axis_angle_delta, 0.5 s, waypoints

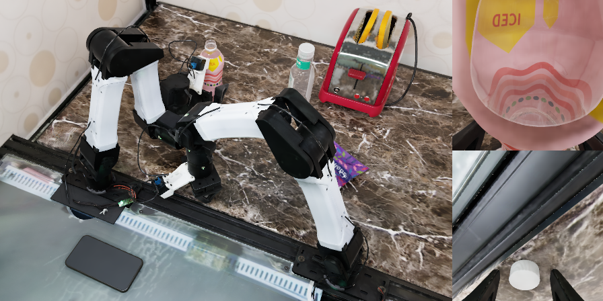R 76 60 17, 0 -1 -100, 70 71 -1, 53. L 380 177 73, 98 -12 -17, -12 -99 -1, 93. Camera -448 -230 929, 57 25 -79, 39 -92 0

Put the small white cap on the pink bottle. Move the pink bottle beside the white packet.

right position: 0.0 0.0 -0.1; rotation: 0.81 -0.17 0.56 0.2; gripper: 5.2
left position: 0.2 -0.3 0.1; rotation: -0.28 -0.71 -0.64 0.9; gripper: 9.4
